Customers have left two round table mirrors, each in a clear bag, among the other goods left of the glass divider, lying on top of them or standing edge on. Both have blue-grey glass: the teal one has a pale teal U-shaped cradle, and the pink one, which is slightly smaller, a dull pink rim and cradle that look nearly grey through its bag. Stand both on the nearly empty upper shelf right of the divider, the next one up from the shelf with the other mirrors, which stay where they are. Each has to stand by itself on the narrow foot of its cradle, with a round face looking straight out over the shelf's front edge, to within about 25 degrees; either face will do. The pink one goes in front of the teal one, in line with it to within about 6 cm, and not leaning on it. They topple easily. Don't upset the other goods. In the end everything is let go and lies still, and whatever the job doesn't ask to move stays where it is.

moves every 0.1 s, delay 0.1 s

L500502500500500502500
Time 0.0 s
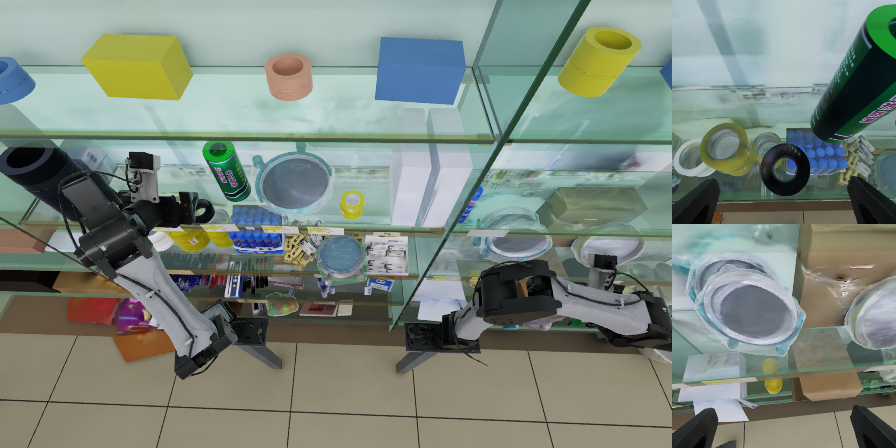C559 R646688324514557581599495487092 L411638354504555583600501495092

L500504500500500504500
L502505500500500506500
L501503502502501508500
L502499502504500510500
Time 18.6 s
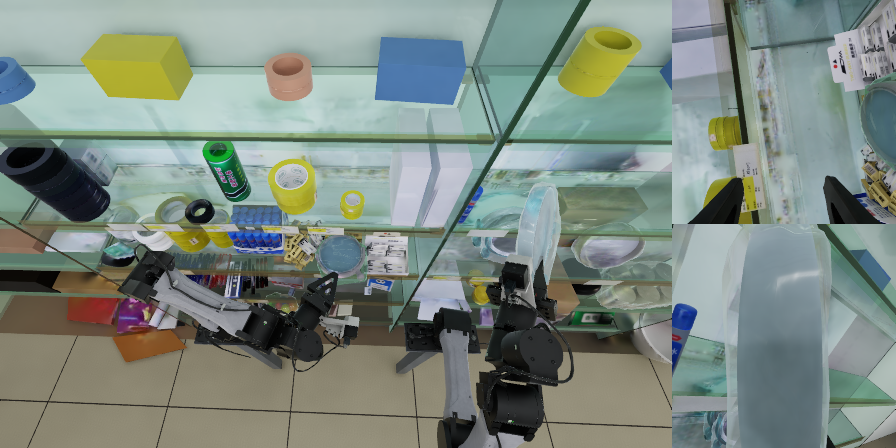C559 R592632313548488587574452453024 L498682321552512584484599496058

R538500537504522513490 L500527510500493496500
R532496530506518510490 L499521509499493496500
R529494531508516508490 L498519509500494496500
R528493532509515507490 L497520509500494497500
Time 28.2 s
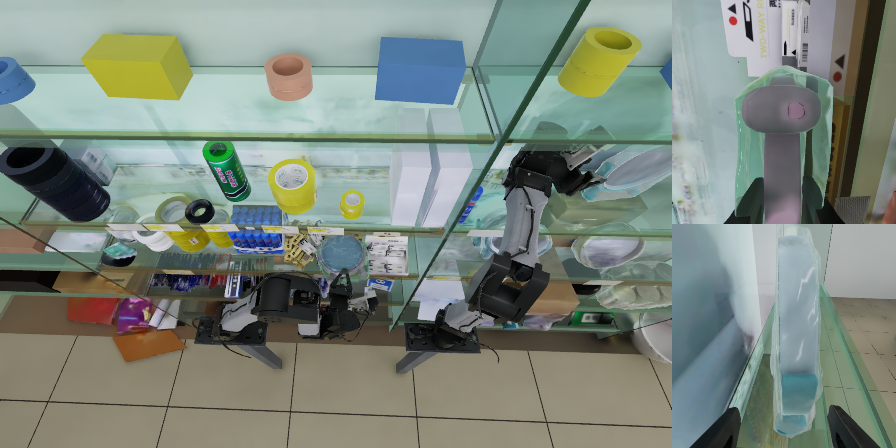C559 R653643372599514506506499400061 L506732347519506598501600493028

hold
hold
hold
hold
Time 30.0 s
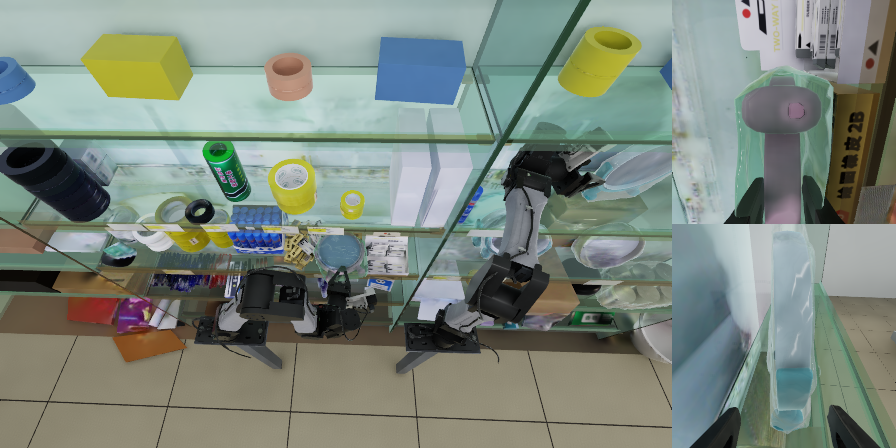C559 R653643371599514505505498400061 L504727346518508598499600492028

L498481493
L498484494
L498487495
L499490496
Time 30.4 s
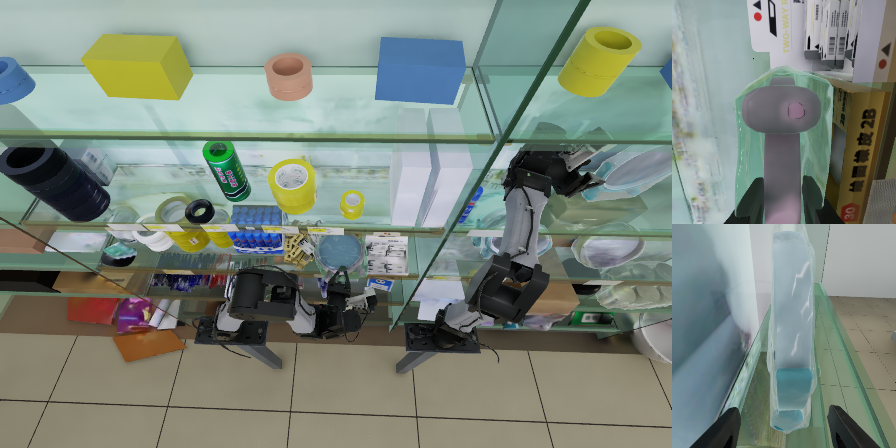C559 R653643371599514505505498400061 L504724345518508598499600492028

L499490496
L500490497502499498490
L500490497
L500492499
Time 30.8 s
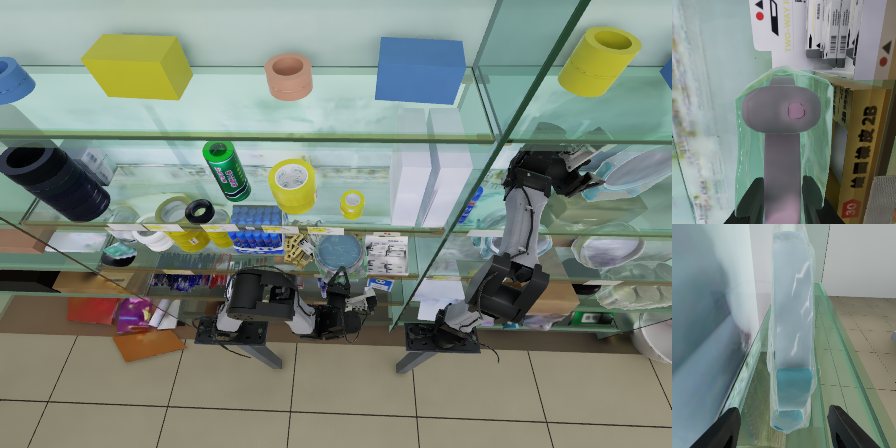C559 R653643371599514505505498400061 L504723344518508598499600492028

L500495499
L500497500
L501498500
L501499500
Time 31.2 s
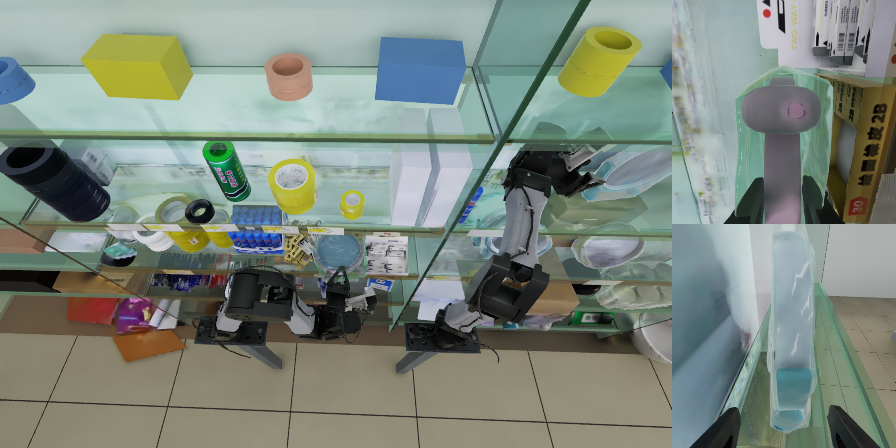C559 R653643371599514505505498400061 L503722344517507598499600493028

L502499500
hold
hold
hold
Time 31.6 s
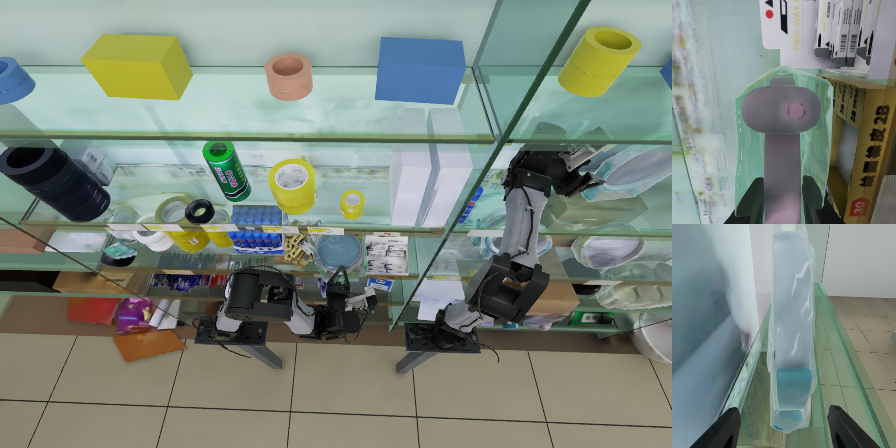C559 R653643371599514505505498400061 L503722344517506598500600494028

R492500499501494502500 L503494492500506500490
R484500498502488504500 L504487484499511500490
R473498490504483506500 L505480477500515500490
R466498484505481508500 L508476474499517499490
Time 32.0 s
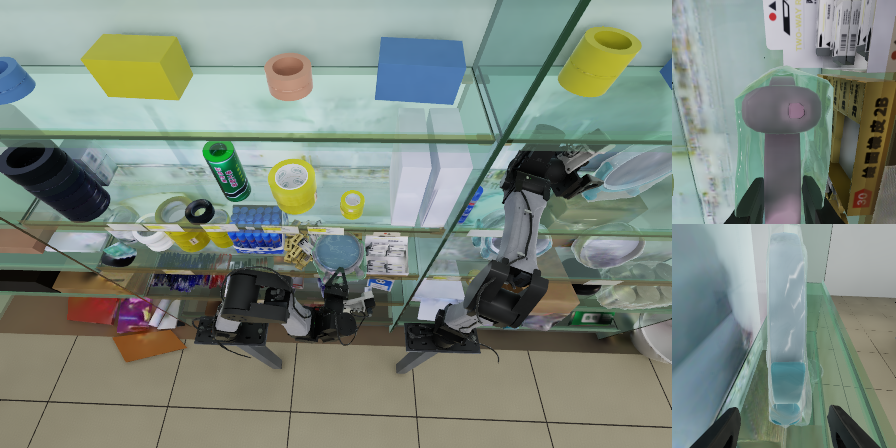C559 R650643370598515510510500400061 L502719342522506597499600494028

R473502488503485508500 L509483481499514499490
R473507488501485508500 L509487482500513501490
R472514489499485509500 L509488482500514502490
R472517489498486509500 L508489482500514502490
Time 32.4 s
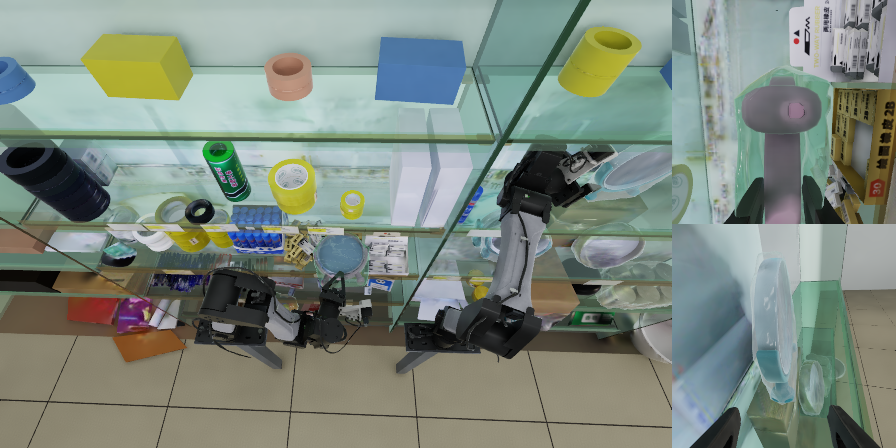C559 R641638362596516524523509403061 L502712335532505595500600495028

R468511485500486508500 L509485480500515500490
R466509482501486507500 L509485480501516500490
R468512484499487507500 L509487480501516501490
R468511483499488507500 L509486479501516500490
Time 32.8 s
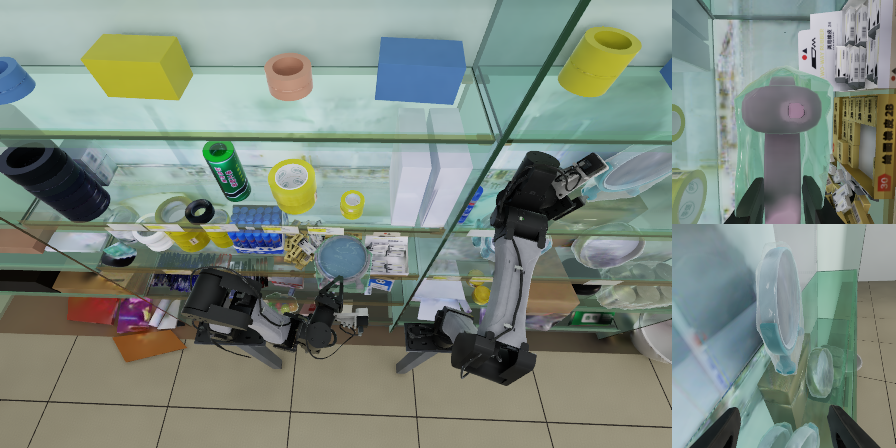C559 R631638356591519537535514407061 L502708330542504591499600496028

R467510483499488507500 L510483478502517499490
R470512486498489506500 L510485479502516500490
R467511486499487507500 L510484478502517500490
R464512487499485508500 L510482477503518499490
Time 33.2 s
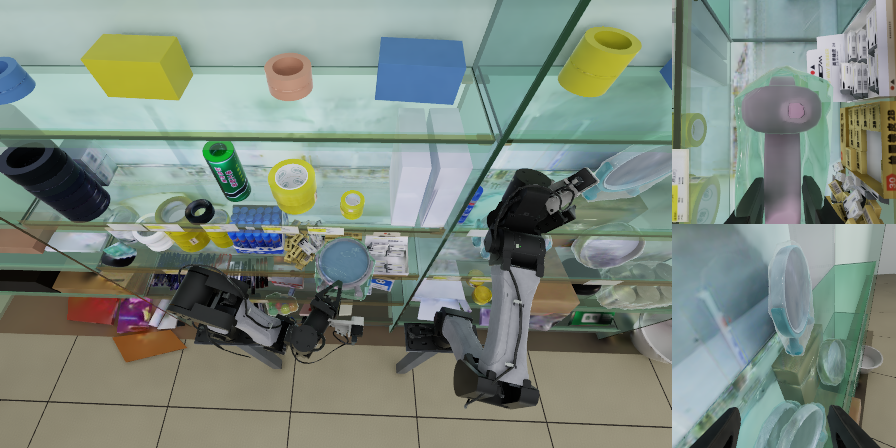C559 R620636349585519549545520413061 L502703325551502586499600499028

R470512491498487507500 L510485479502517499490
R469509488499485508500 L510484477504518499490
R468506485500483509500 L510481474505520499490
R467502478501479510505 L510477470506522498490
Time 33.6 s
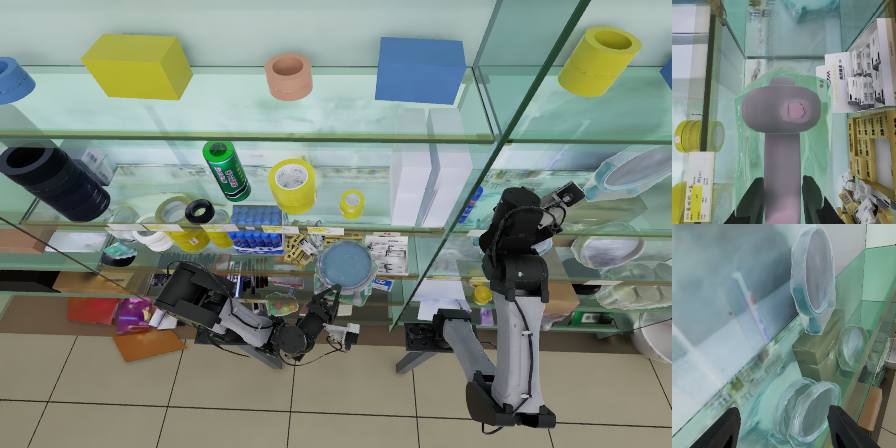C559 R609637345574522564558526423061 L501698320560499580499600501028

R471500470502479510505 L510473469506523497490
R478499462503480509500 L510472471507522496490
R479501460502479507500 L509474473507521496490
R483503465501482506500 L509478476507519497490
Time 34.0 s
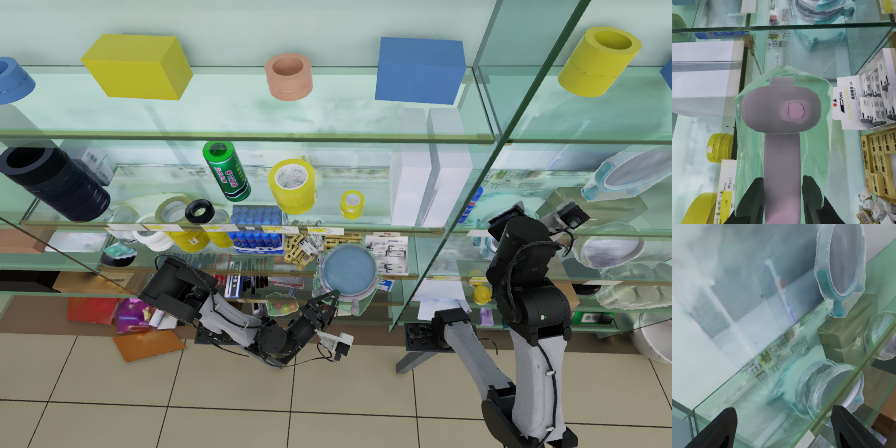C559 R600636336557522579571536439066 L500690314571494570502600506028

R482503470500482505500 L509474476509520496490
R481502474500481505500 L508469476510522494490
R480502481500479505500 L506464478512523493490
R479501486500478506500 L505459480514523491490
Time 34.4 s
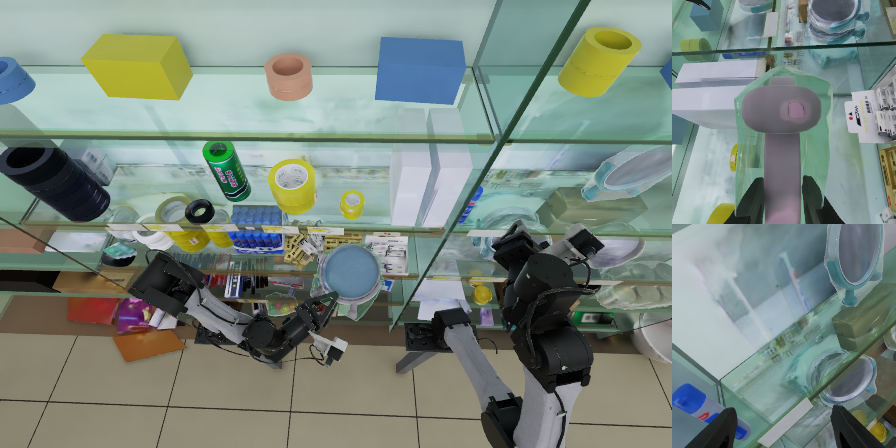C559 R596635326543520588578542453066 L500684311578488561506599511028

R479501493500479507500 L503457486515521490490
R480500497500480508500 L503458491517519490490
R481499500500480508500 L500459498517517490490
R481497501500479509500 L500461500518516490490
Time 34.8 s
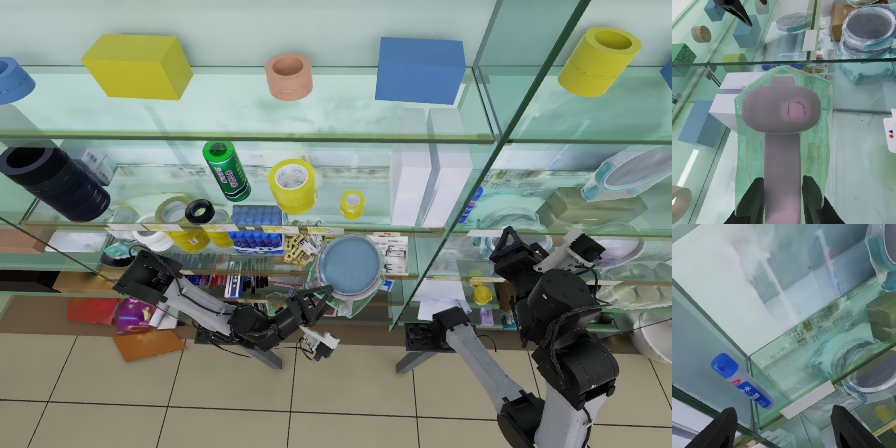C559 R591635325522520596584547471066 L497671312582474551520596518028

R482496501500480509500 L500464502518515492490
R483495502500481509500 L501467502517515493490
R484495503500482509500 L503468502516515495490
R485495503500483509500 L503467503515514495490
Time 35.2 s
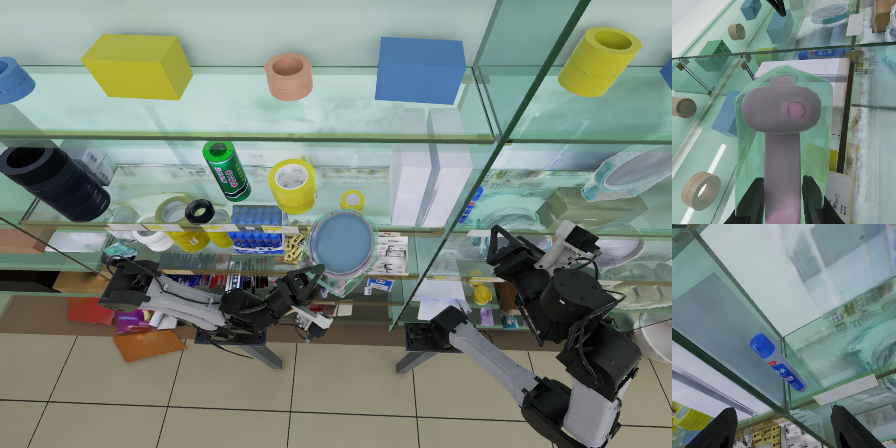C559 R583635327495519598584554494066 L493660320579459546531591529028

R487494503499484509500 L507465499513516496490
R488492504500485509500 L510460495512518495490
R488491504500485510500 L512452496511519494490
R488491505499486509500 L512448499511519494490
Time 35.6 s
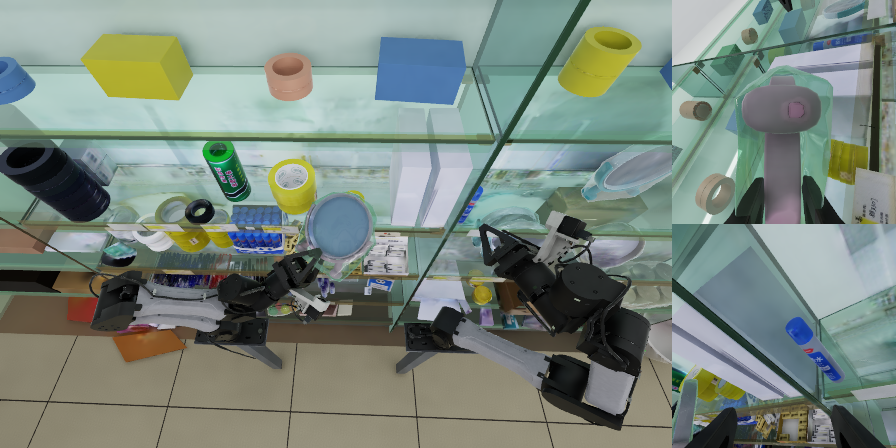C559 R576634329470518594579560514066 L492653327579453539533587537028

R487490505499487510500 L512451505509515495490
R487488505500487510500 L513458509506512497490
R485487505500487511500 L513473502504512499490
R483485506500487511500 L512485496502511501490
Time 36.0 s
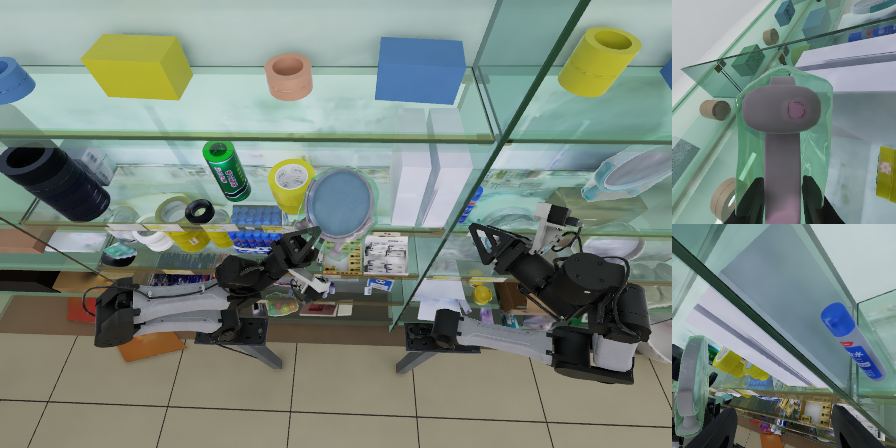C559 R570633330449516585570565529066 L493640333577446533540582541028

R475484505499488512500 L511491491502511501490
R468483505499488512500 L510491492502509501490
R461485503499493509500 L508489493502508500490
R457486501499498507500 L507488494502507499490
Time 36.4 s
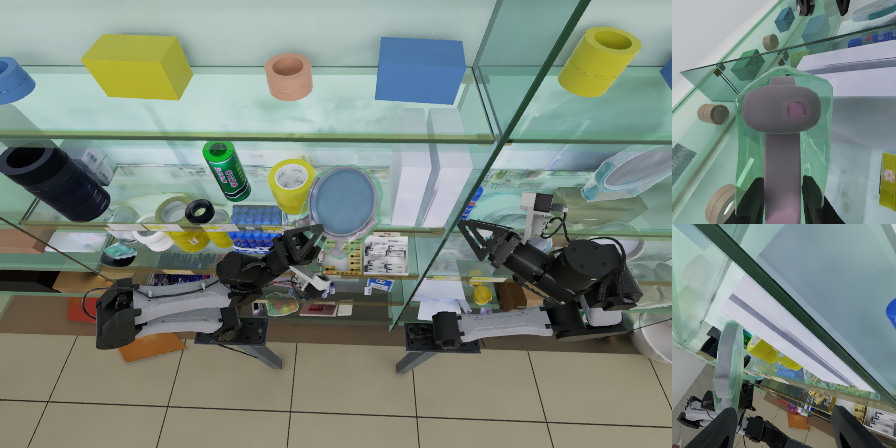C559 R561630330431510572555572542066 L494640333579447530540583540028

R459488500498503505500 L505489494502506499490
R453489498498505503500 L503494495502504499490
R450491497499506502500 L501497497
R449492497499508502500
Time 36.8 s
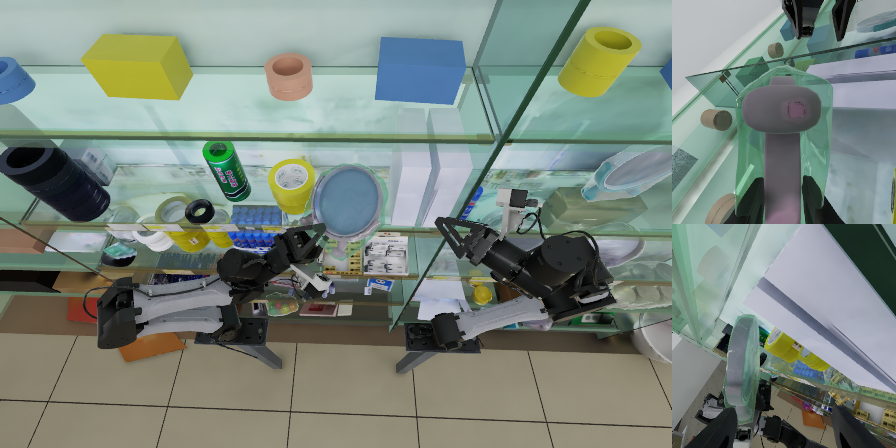C559 R549627330429508570551575543066 L496638332580446526543582538028

R463494499499507502500 L499498500
R462492493499504504500 L498497500
R461493491499503505500 L498497500
R462494490499504504500 L498498500
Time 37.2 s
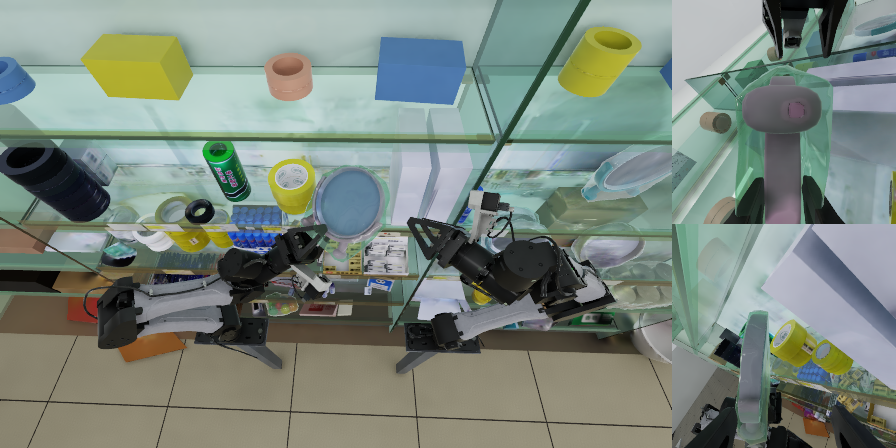C559 R537626329432507573551576541066 L496638331581446525543582538028

R459497487499501503500 L498498500
R458498483499497503500 L499498500
R459499479499493503500 L499498500
R465499489499495502500 L499498500
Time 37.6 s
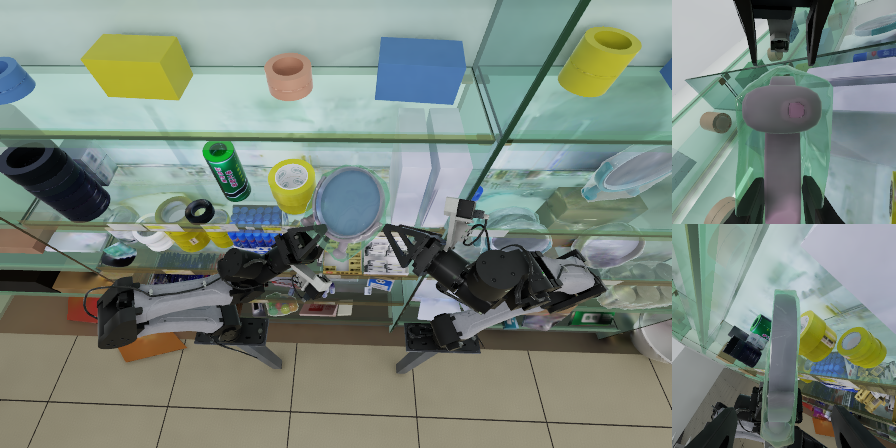C559 R525625325431506572549577541066 L496638331581446525543582538028

R468500497500496501500 L499498500
R471501505500497500500 L498498500
R471502509501496499500 L499498500
R470502509501495498500
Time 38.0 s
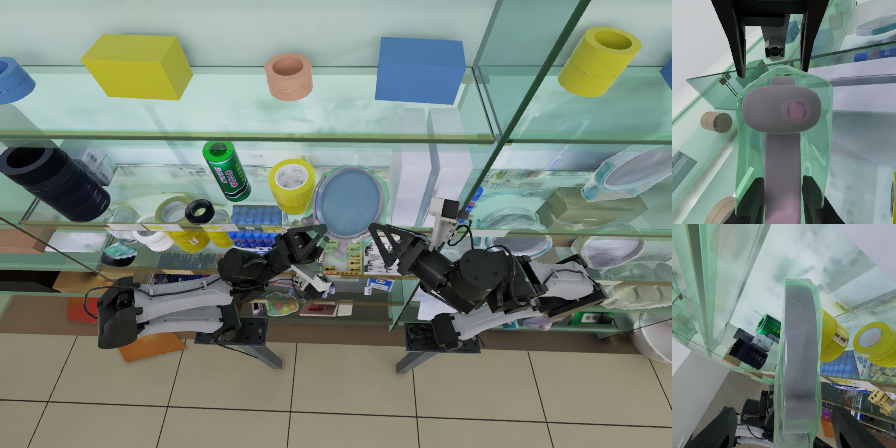C559 R519624326431504573546580539066 L496638331580446525543582538028

R469503507502494497500
R470504504502493497500
R475503504502494497500
R480503504502496498500
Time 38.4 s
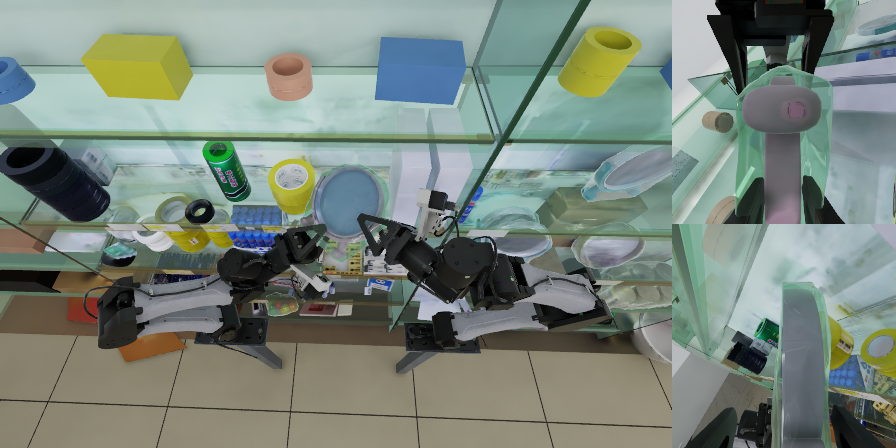C559 R515625330432504573546580539066 L496637331580445524544581539028

R483502505501497498500
R484502505501498498500
R484502507501499497500
R485502507502500498500
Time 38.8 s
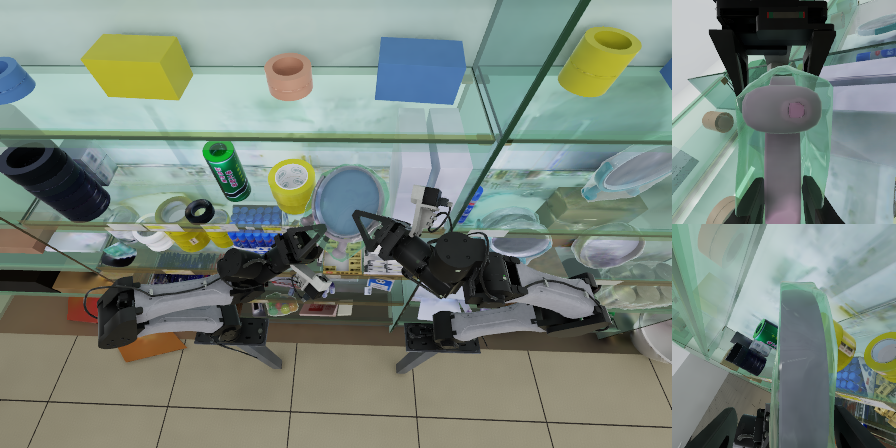C559 R513625333432504573547580539066 L496637331580445524544581539028

R487500506
R489499503
R490500501501498498500
R489502500501498497500
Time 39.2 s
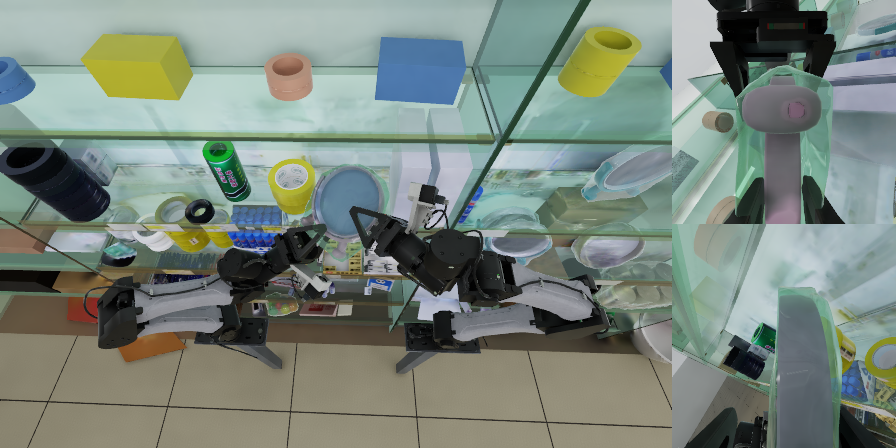C559 R512625334433504574547580538066 L496637331580445524544581539028

R489502500501498497500
R490502500501498497500
R492500500501498498500
R496497500
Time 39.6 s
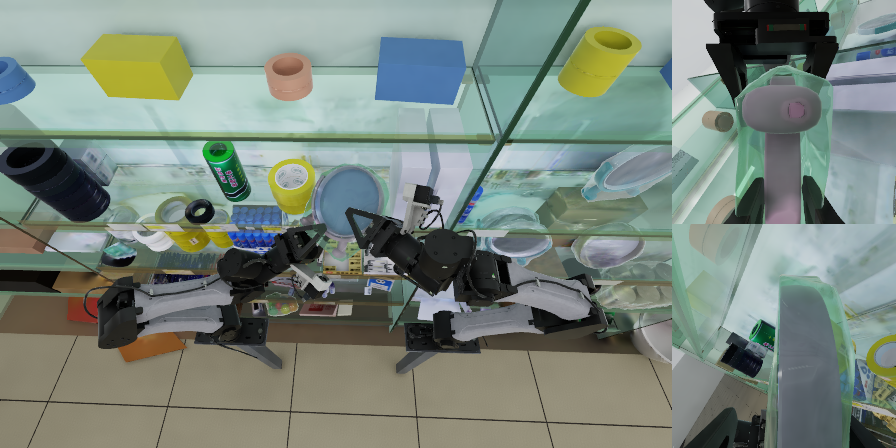C559 R510626334433506574549578539066 L496637331580445525544581539028

R500495500
R502494500
R502494500
R501495500
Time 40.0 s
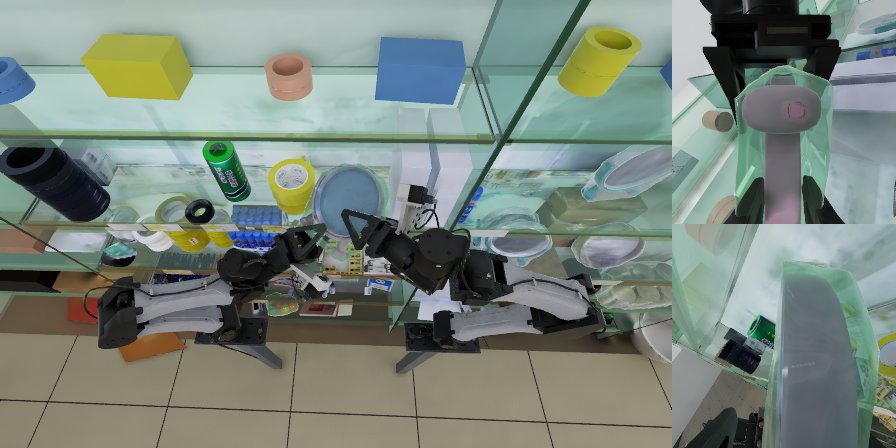C559 R508627335432506573550577540066 L496637331580445525543581539028

R501497500
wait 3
R502502502
R503505503500500501500
R504508504499500501490
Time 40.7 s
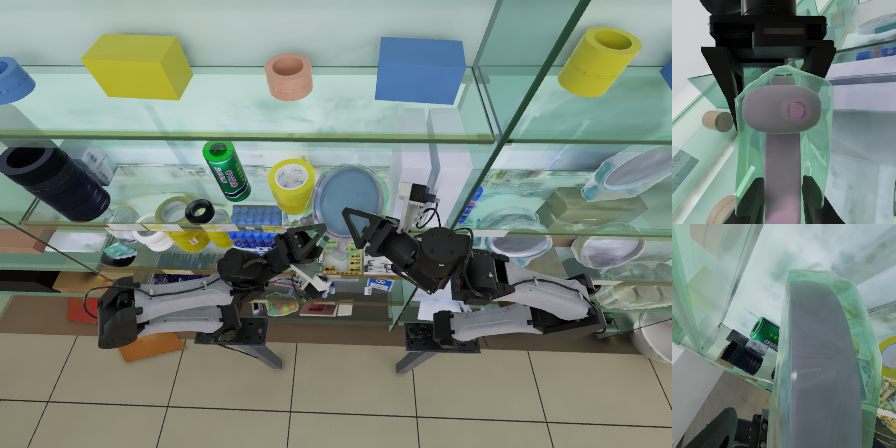C559 R509626335432505573549578540066 L496637331580445525543581539028

R503512504499499501490
R502513501499499500484
R500512500499498500489
R498509498499498499494
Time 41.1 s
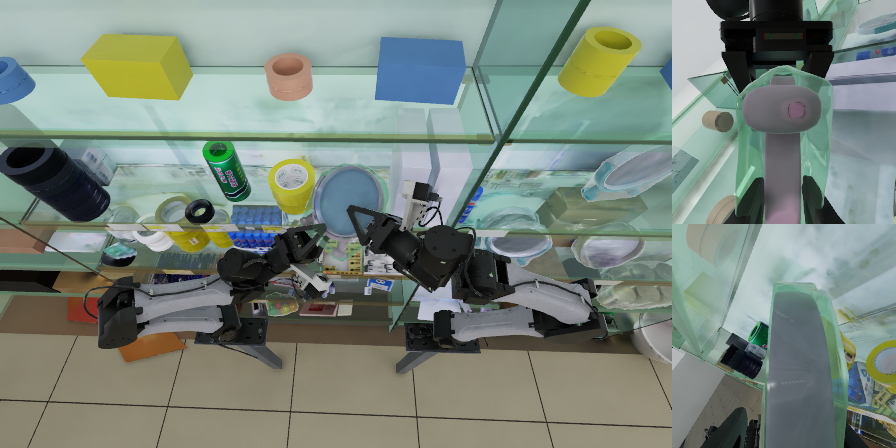C559 R510626336433504574548578539049 L496637331580445525543581539028

R498510499
R499510499
R499510499
R499509499499500499488
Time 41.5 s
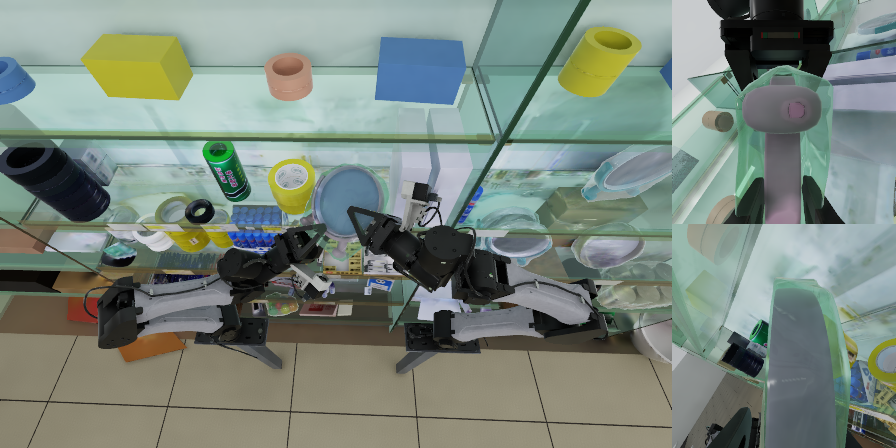C559 R510627336432504573548578540046 L496637331580445525543581539028

R500506500499500500488
R500502500499500500493
hold
hold
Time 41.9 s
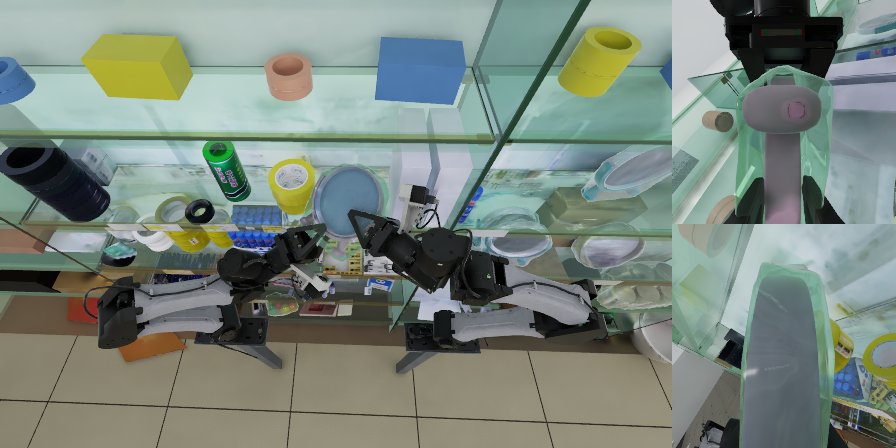C559 R509629336431506573549578540035 L496637331580445525543581539028

hold
R501499500500500501465
R501499500500500501465
R501501501501501499477
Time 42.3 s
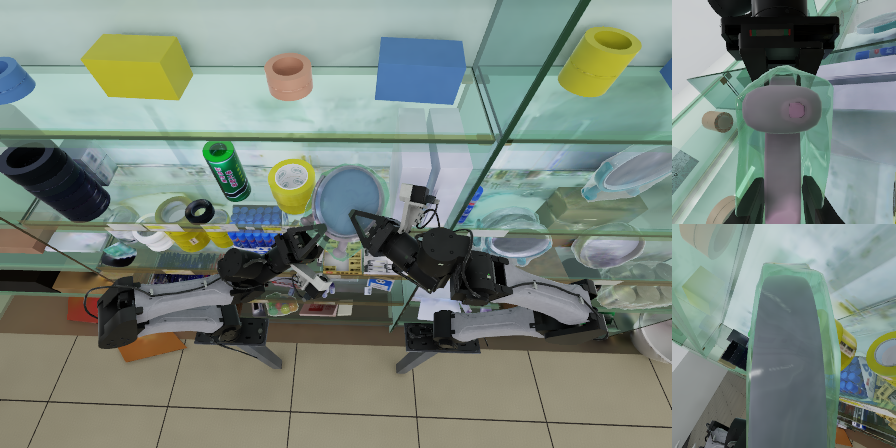C559 R509628336431505572547579539024 L496637331580446525543581539028

R501501501501501498477
R502501501501501498477
L499500499500501500535
L499500499500501500535
L500500499499501500529
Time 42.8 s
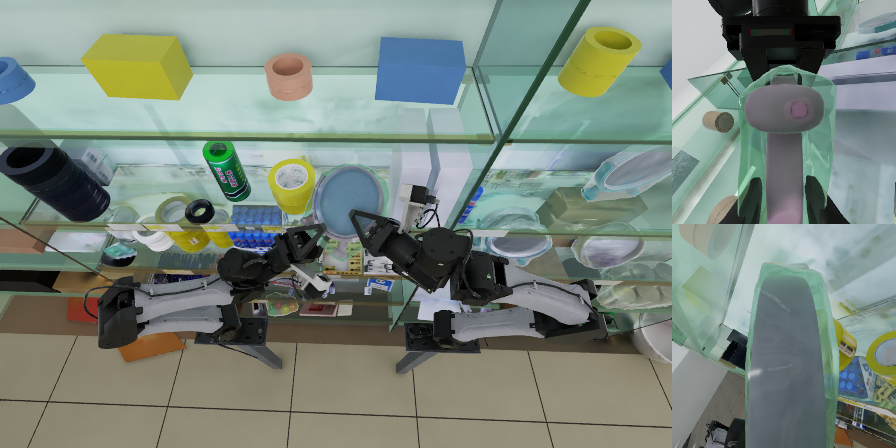C559 R509629336431506572548579539023 L496637331580445525544581540046

R501496501 L502506500
R500494500 L503508501498501503500
R500495500 L503508501498501503500
R500495500 L503508501498501503500
R500494500 L495514498499501503500
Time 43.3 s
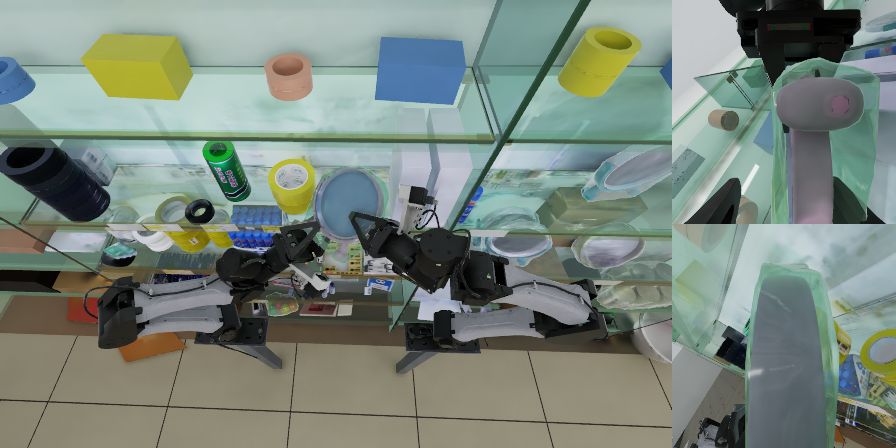C559 R509630336431507572549578539023 L495635331579443524545580540062

R500495500 L488519494499501503500
R504494493500498502490 L479526491499501503500
R509495486500496502490 L475529491499501503500
R516492480503490500490 L477529493
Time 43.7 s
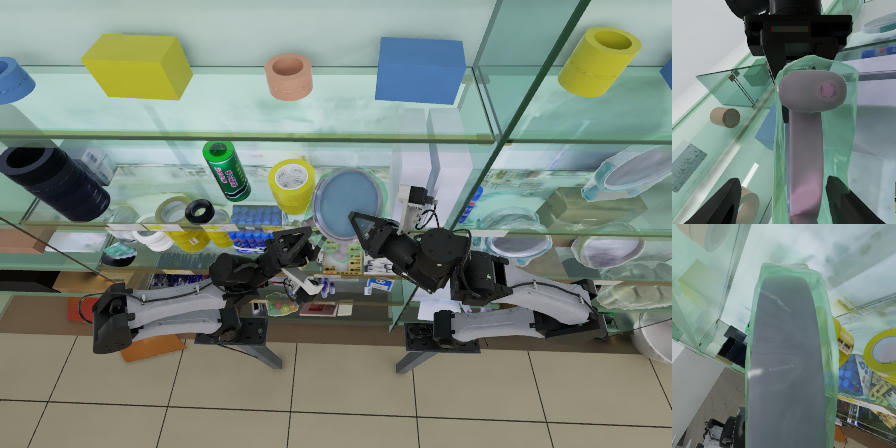C559 R509630335430507571548578540023 L490638329578443524546580539062

R522490477505485498490 L482529496499500504500
R532490483508486494490 L494527500498500506500
R536491486509487491490 L503523502497501507500
R528493490508490492490 L509521504497501507500
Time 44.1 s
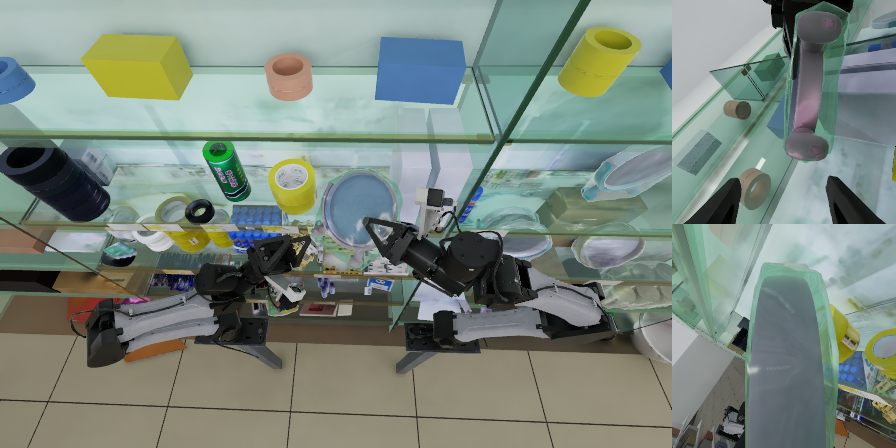C559 R515626330424503565544576547023 L481640327576440524549577541062

R530495487507491493490 L510522505497501507500
R532498485506492493490 L510521505497500507500
R534498485505494493490 L509520504498500507500
R538499484505495495490 L507516503498500506500
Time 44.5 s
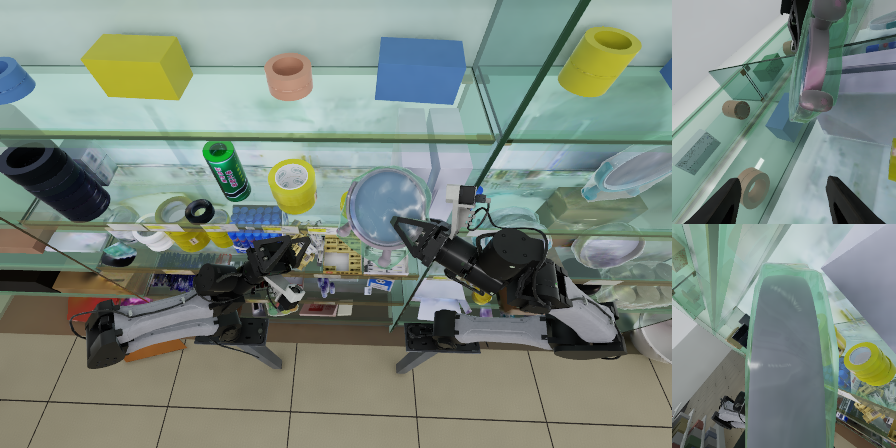C559 R529623328422502563546570555023 L481642327577441524548578540062

R540501482504495496490 L506511502499500504500
R544503482504496496490 L504507502
R534503485503497496490 L502503501
R532504483503497496490
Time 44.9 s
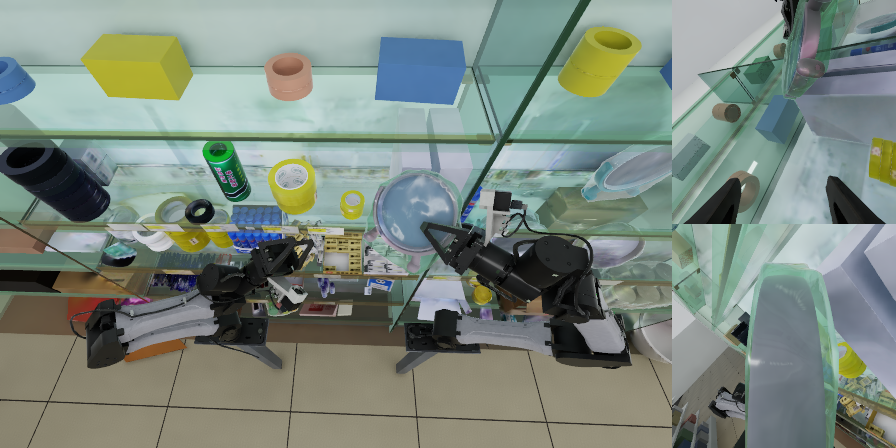C559 R543622325423500564548565558023 L483645328579444525545581539062

R530507479502495496490
R532508478502496496490
R538507478502502497490
R541508478503507496490
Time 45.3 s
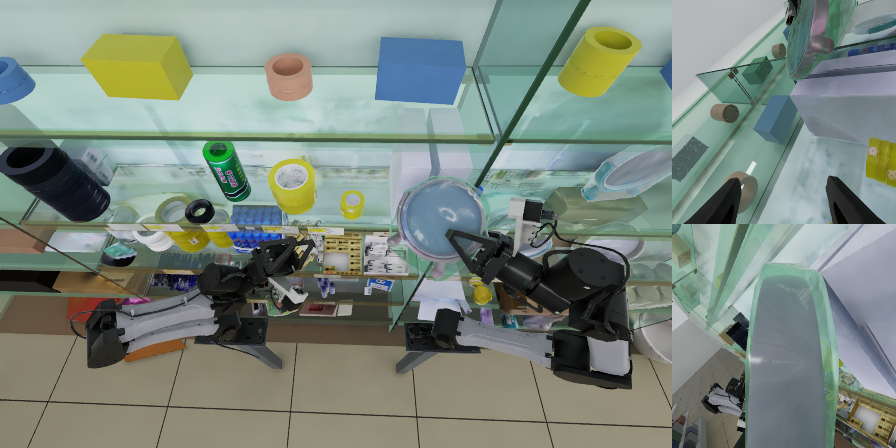C559 R553623321425500566552562559023 L483645328580445525544581539062

R535509480502508496490
R532511478501510495490
R531512478501513495490
R530513479500517495490
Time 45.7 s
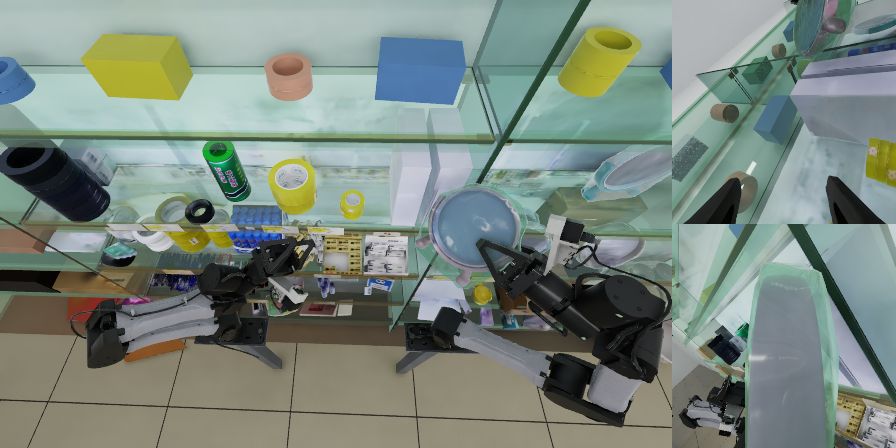C559 R566624317437500578563559551023 L483645328580445525544581539062

R528512479500518496490
R523511482500518496490
R520511485499518497490
R517510490499518497490
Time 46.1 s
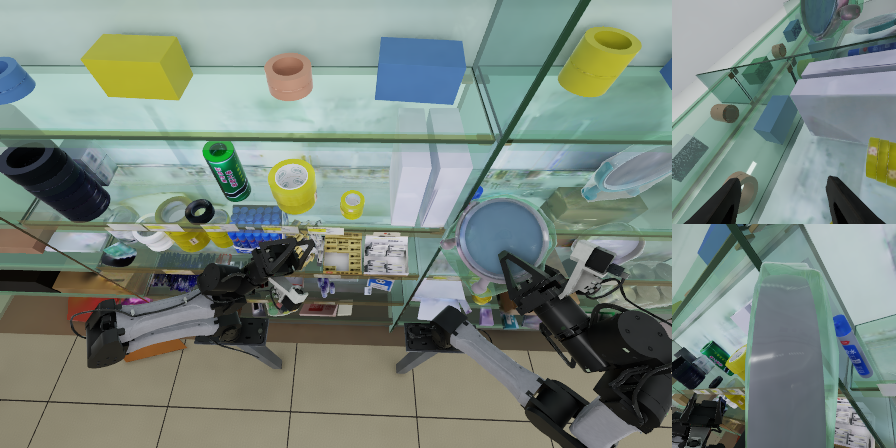C559 R576626312459501591576556534023 L483645328580445525544581539062

R517508493499519497490
R517506496499520497490
R518504499499522497490
R518504501499522498490
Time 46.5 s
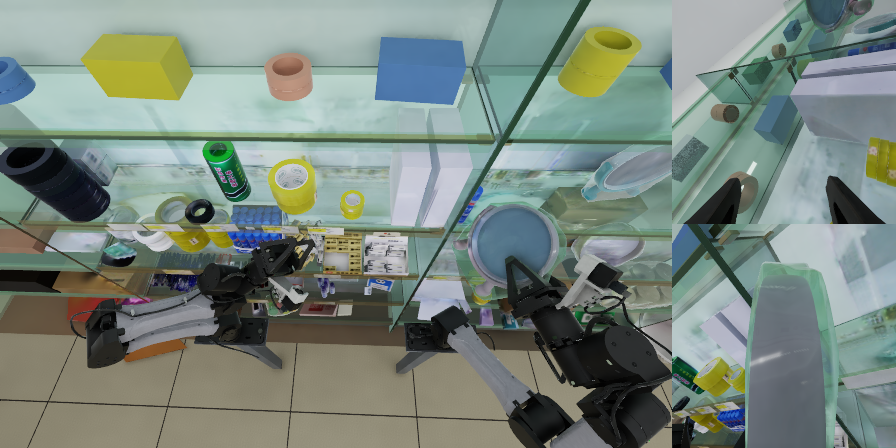C559 R581629310479504598583553516023 L483645328580445525544581539062

R517503504498523498490
R516504508497523498490
R515505513496523497490
R515504518496523497490
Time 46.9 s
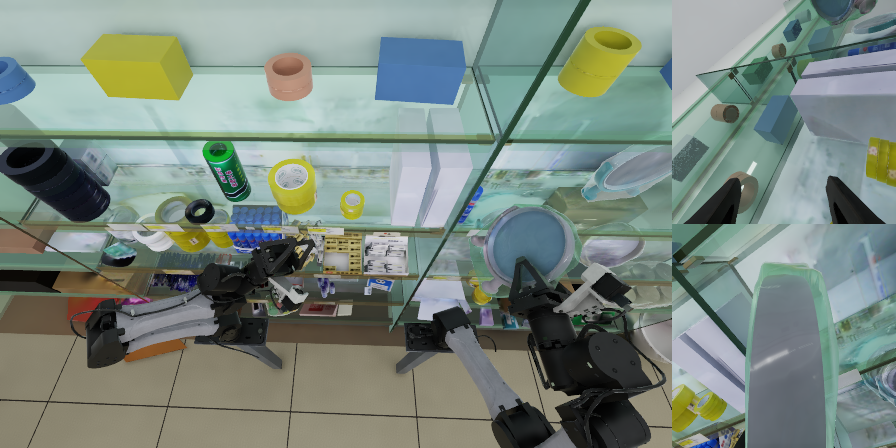C559 R586630310504505600586551494023 L483645328580445525544581539062

R515502522496523497490
R517497525497524498490
R519495529497524498490
R523494531498525498490
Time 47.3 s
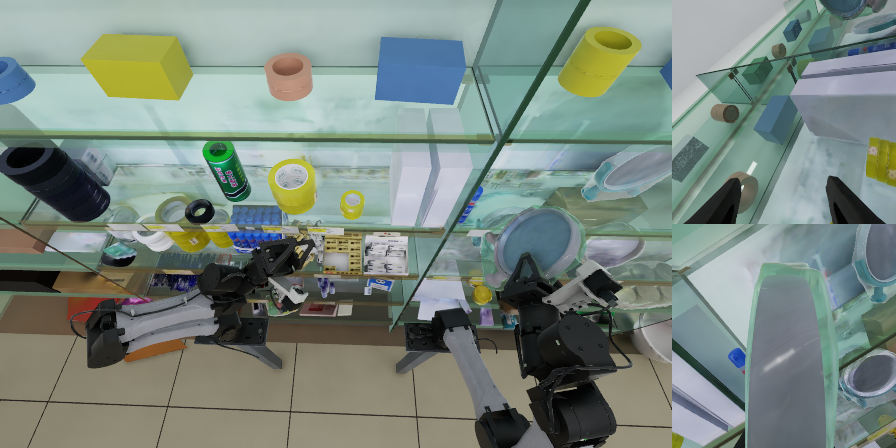C559 R591632313529510595583547470023 L483645328580445525544581539062

R525495532498525498490
R528495535498526498490
R530494537498526498490
R530494542499525498490
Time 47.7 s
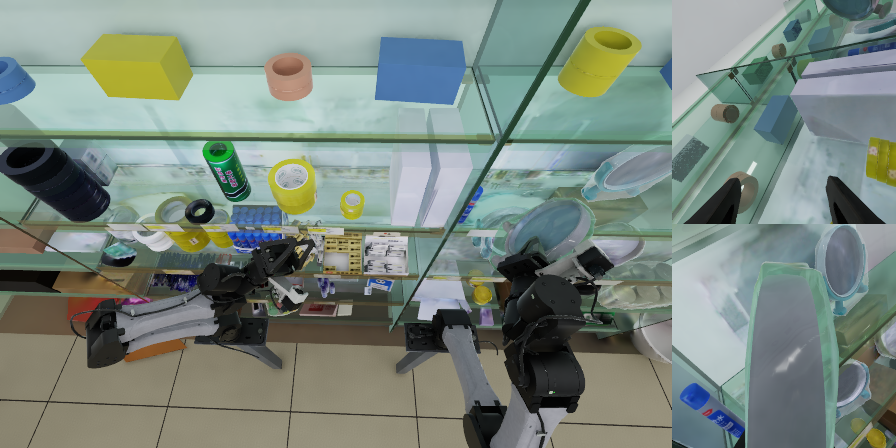C559 R598633321552514584574542447023 L483645328579445525544581539062

R528495544499523497490
R524495538500519498490
R524496536501519497490
R528497533502521498490
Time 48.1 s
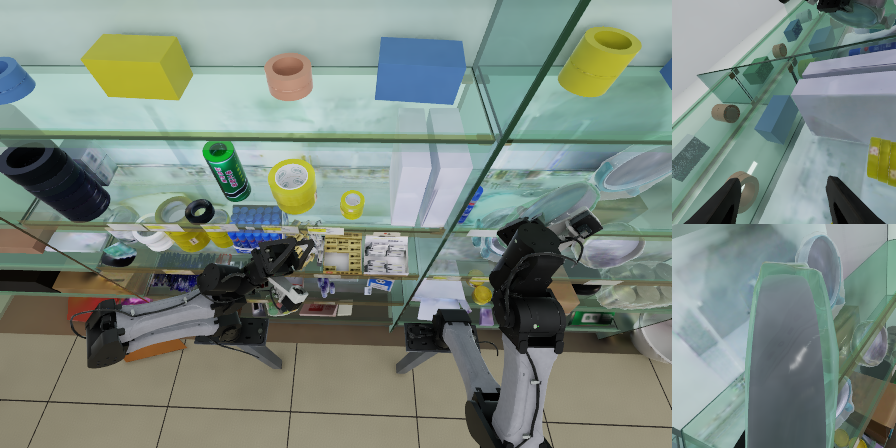C559 R606633334568517572563536431023 L483645328579444525544581539062

R523498523503517498490
R526500522502516498490
R531501521501517497490
R526500515502514497490
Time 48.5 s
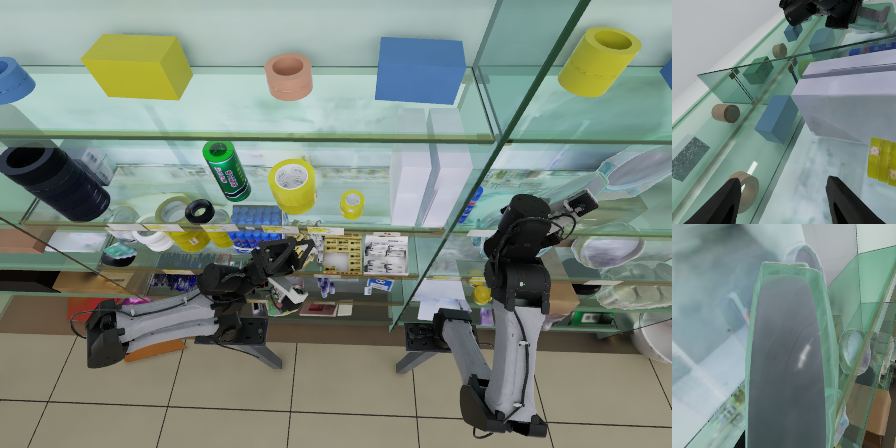C559 R613634342579516559551534421023 L483645328579444525544581539062

R529502517500514497490
R534504515499514496490
R535502511500514496490
R538504511498514496490
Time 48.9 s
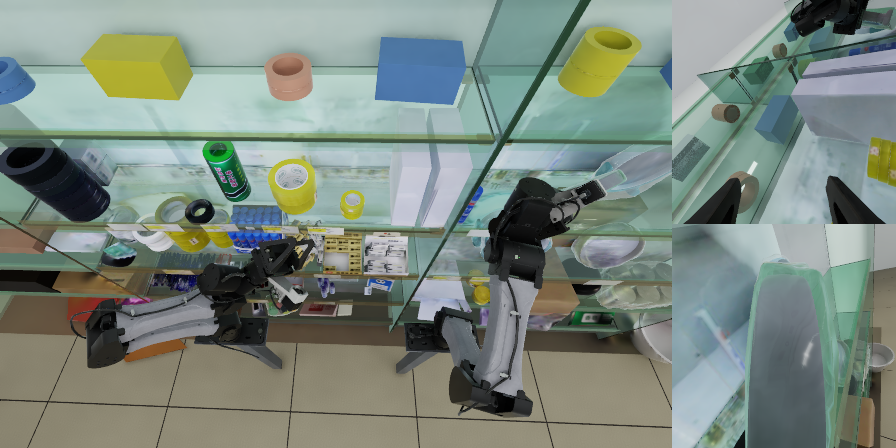C559 R623635346588515545539530413023 L483645328579444525544581539062

R539503511498512496490
R542502510497513495490
R543502510496511495490
R542501511495509495490
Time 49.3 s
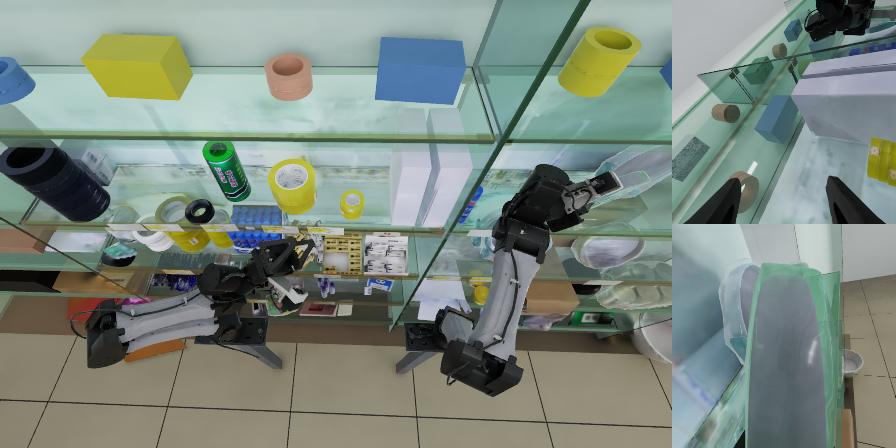C559 R637638349595515529525523406023 L483645328579444525544581539062

R538498509497508496490
R538496510497506496490
R539492510497505495490
R534487508498504494490
